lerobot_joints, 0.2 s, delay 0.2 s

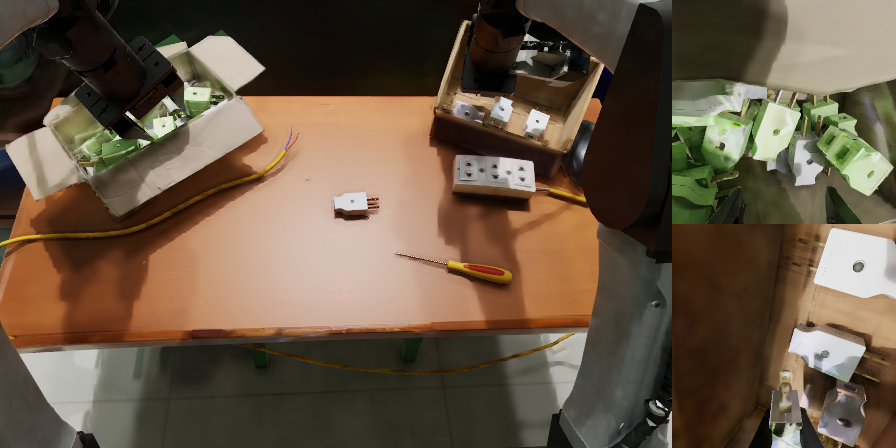R joints 4 128 105 -49 13 106, 508 -235 64, 33 -20 -92, -90 21 -37, 16. L joints 0 118 97 -60 10 -42, 433 201 89, 17 -17 -97, 64 -73 24, 53. Camera 28 3 564, 46 -3 -89, -4 -100 1
{"right_j1.pos": 3.8, "right_j2.pos": 127.7, "right_j3.pos": 105.0, "right_j4.pos": -48.7, "right_j5.pos": 12.9, "right_j6.pos": 106.2, "right_grip.pos": 17, "left_j1.pos": 0.3, "left_j2.pos": 117.5, "left_j3.pos": 97.3, "left_j4.pos": -60.1, "left_j5.pos": 10.0, "left_j6.pos": -42.1, "left_grip.pos": 57}

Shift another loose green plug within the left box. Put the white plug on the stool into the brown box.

{"right_j1.pos": 3.4, "right_j2.pos": 129.6, "right_j3.pos": 101.5, "right_j4.pos": -41.5, "right_j5.pos": 14.5, "right_j6.pos": 107.1, "right_grip.pos": 0, "left_j1.pos": 0.3, "left_j2.pos": 117.5, "left_j3.pos": 97.3, "left_j4.pos": -60.1, "left_j5.pos": 10.0, "left_j6.pos": -42.1, "left_grip.pos": 56}
